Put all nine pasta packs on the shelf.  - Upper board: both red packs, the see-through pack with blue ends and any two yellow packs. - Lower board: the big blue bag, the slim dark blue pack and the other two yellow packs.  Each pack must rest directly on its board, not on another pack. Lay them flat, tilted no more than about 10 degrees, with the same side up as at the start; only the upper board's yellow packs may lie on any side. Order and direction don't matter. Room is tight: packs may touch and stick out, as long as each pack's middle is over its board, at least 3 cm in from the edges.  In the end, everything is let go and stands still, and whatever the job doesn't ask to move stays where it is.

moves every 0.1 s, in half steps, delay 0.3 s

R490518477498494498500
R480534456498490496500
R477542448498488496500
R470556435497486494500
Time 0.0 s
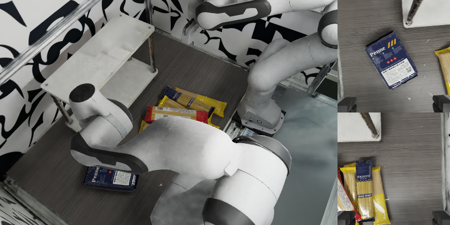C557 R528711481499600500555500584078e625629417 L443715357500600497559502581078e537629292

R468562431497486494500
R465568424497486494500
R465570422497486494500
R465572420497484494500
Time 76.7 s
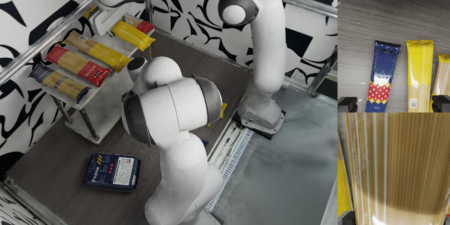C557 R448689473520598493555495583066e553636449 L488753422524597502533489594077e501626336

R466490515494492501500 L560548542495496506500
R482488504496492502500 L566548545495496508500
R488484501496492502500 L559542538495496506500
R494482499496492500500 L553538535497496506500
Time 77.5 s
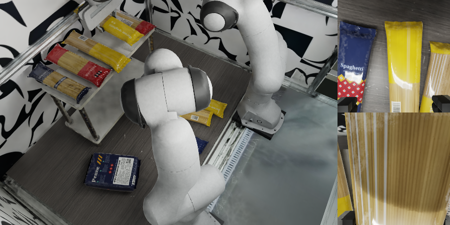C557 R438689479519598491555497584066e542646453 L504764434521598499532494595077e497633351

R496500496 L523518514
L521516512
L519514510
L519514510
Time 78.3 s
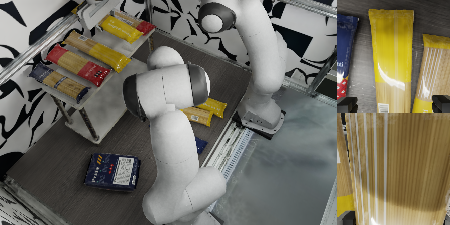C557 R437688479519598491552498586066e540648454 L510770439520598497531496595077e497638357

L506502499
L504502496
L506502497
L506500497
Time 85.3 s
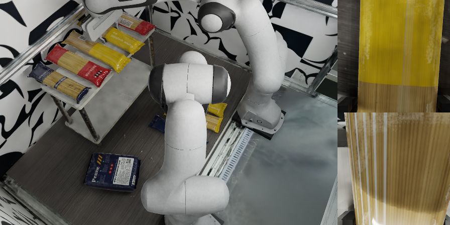C557 R437703479522597488553498585066e540648454 L530791428504600499531500595077e512646369

L501502508
L499502508
L499502508
L501502508
L501502508
L501502508
L499502508
L499502508
L498498498500508500500
L495496489500514500500
L493496485500518500500
L494494483500518498500
L494494483500514498500
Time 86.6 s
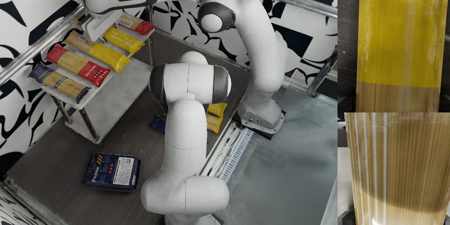C557 R437703479522597488553498585066e540648454 L530792428504600499531500595077e513647369

L496494483498512498500
L501492486498510498500
L505492488498508498500
L516490483498508498500
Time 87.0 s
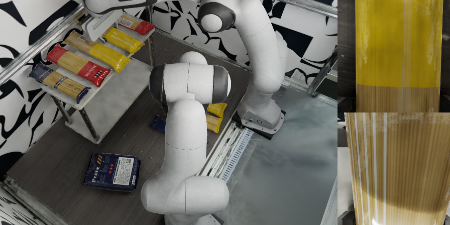C557 R437703479522597488553498585066e540648454 L530792428503600499535499594077e513647369

L528488481498508498500
L537488475498506498500
L543488474498506498500
L543490474
L536490477
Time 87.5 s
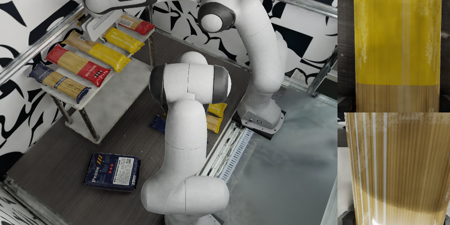C557 R437703479522597488553498585066e540648454 L531792427503600499537499593077e513647369

L500500500500500500500
hold
hold
hold
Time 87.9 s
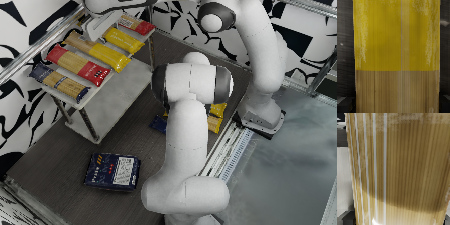C557 R437703479522597488553498585066e540648454 L533792426503600499538500593077e514646369

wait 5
R500500500500500500514
R500500500500500500513
R500500500500500500510
hold
R500506498
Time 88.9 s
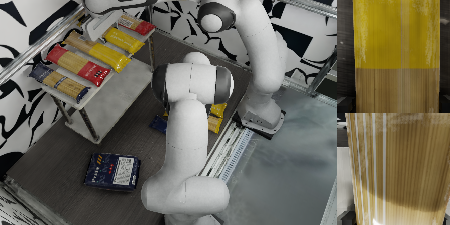C557 R437703479522597488553498585073e540648454 L533792426503600499538500593077e514646369

R500508498
R500508498
R500508500
R494478503 L500496502
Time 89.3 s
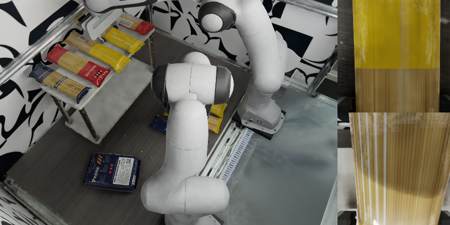C557 R437702479521597488553498585077e541648454 L533792426503600499538500593077e514646369

R487448507 L502490502
R485446507 L502490502498500498500
R495430508 L506488501
R507424509 L510488497
R509440507 L510488497
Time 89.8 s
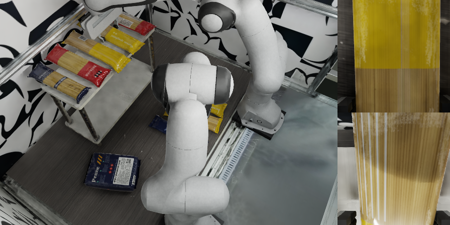C557 R437700479522597488553498585077e540648454 L533792426503600499538500593077e514646369

R536458503 L515488495
R560478498 L519488494
R587488494 L523488494
R605490490 L525488492
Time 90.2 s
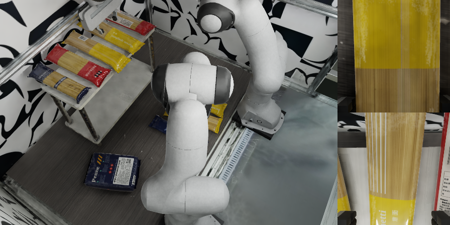C557 R438690480521597489553498585077e541648454 L533792426503600499538500593077e514646369

R618490487 L525488490
R622492486 L523488490
R626494484 L521490492
R626496482 L519490492
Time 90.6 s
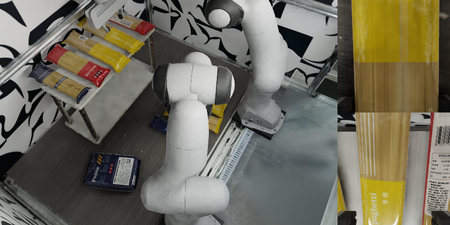C557 R446688480522597488553498585077e548641453 L535792426503600499538500593077e515646369

R624498482 L519492490
R622498482 L517494492
R620498481 L515496491
R616498483 L513498491
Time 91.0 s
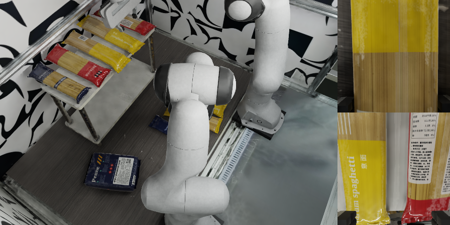C557 R461687478523597488553498585077e562631449 L537792425503600499538500593077e516646369

R616498485 L513498491
R616498487501500506500 L513498491
R614498489501500506500 L513498491
R611502499503500510500 L513498491
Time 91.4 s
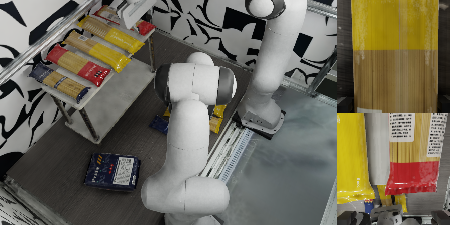C557 R476687476524596488553498585077e576625444 L537792425503600499537500593077e516646369

R608504508505500513500 L513498491
R601506514507500513500 L513498491
R577504511507500511500 L513498491
R567504510507500511500 L513498491
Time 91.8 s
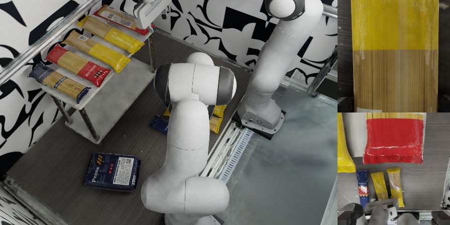C557 R491687476522597487553499585077e589622439 L537792425503600499537500593077e516646369

R555506511509498509500 L513498491
R549506513509498509500 L513498491
R545504514509498507500 L513498491
R539502516510498505500 L513498491
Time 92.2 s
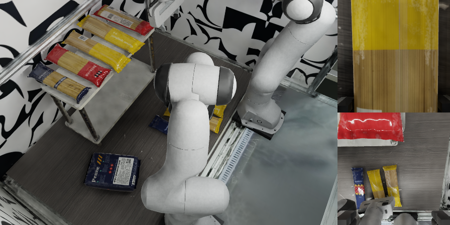C557 R502688478517598488554501584077e600622435 L537792425503600499537500593077e516646369

R533500515510498505500 L513498491
R529500513510498505500 L513498491
R527500513510498503500 L513498491
R527500513510498503500 L513498491
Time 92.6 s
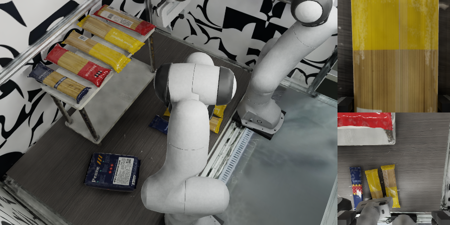C557 R507689479514598488554502584077e606622432 L537792425503600499537500593077e516646369

R525498514508500503500 L513498491
R519498512508500503500 L513498491
R513496511508498501500 L513498491
R509496509508498501500 L513498491
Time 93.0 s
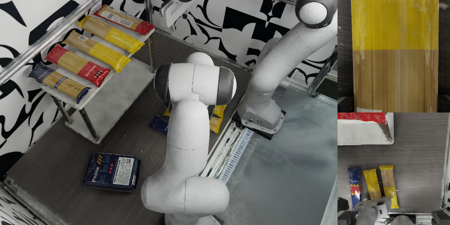C557 R510690480512599489554503584077e609623431 L537792425503600499537500593077e516646369

R505494509508498501500 L513498491
R505494509508498501500 L513498491
R505494509508498501500 L513498491
R505496507506498501500 L513498491
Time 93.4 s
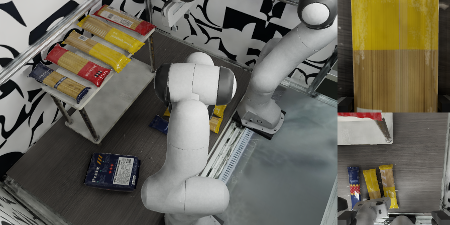C557 R512690480512599489554503584077e611623430 L537792425503600499537500593077e516646369

R504496504 L513498491
L513498491
L513498491
L513498491
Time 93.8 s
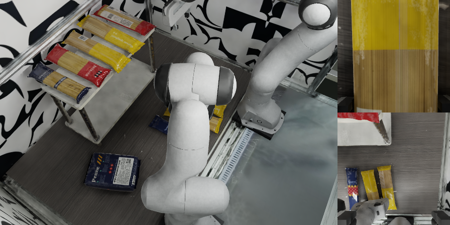C557 R512689481511599491554501584077e611623430 L537792425503600499537500593077e516646369

L513498491
L513498491
L513498491
L513498491
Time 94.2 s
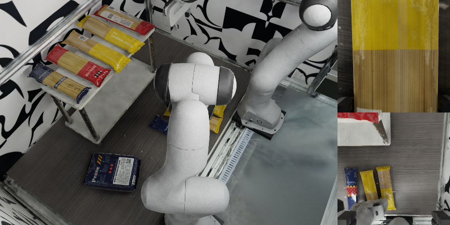C557 R513689481511599492553501585077e612623429 L537792425503600499537500593077e516646369

L513498491498500498460
L513498491498500498460
L511498491498500498460
L511498493498500498460
L511498493498500498460
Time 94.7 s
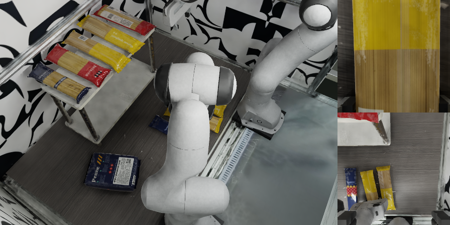C557 R513689481511599492553501584077e612623429 L537792425503600499538500593070e516646369

L509470493
L507442493
L482418480500506502490
L451396471502508504490
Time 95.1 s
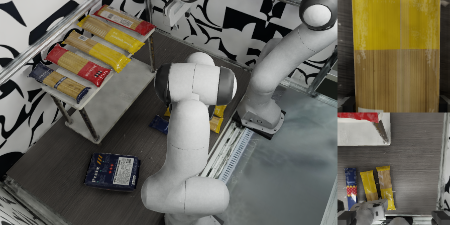C557 R513689481511599492553501584077e612623429 L538792425504600499537500593069e516646368

L417390464501510508490
L398394456503510508490
L392402451503512508490
L417422464503510506490
